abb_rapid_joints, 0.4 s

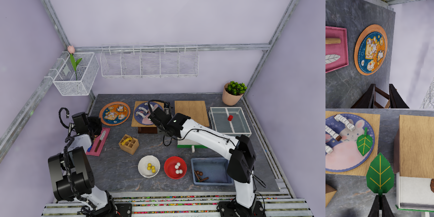R joints 53 114 104 -52 31 43, 360 28 188, 64 1 -76, 3 -100 1, 5. L joints 21 92 51 6 18 -79, 433 415 141, 84 0 -55, 55 1 84, 22. Camera -113 52 887, 64 0 -77, -2 -100 -1
T_ROB_R: MoveAbsJ [52.9,113.9,104.1,-52.3,30.8,42.7], vmax, fine, tool0;
T_ROB_R: g_MoveTo 4.8;
T_ROB_L: MoveAbsJ [21.3,91.6,51.0,5.7,18.1,-78.9], vmax, fine, tool0;
T_ROB_L: g_MoveTo 22.0;

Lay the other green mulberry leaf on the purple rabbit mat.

T_ROB_R: MoveAbsJ [53.3,127.7,123.2,-48.0,32.4,33.4], vmax, fine, tool0;
T_ROB_R: g_MoveTo 0.0;
T_ROB_L: g_MoveTo 22.4;
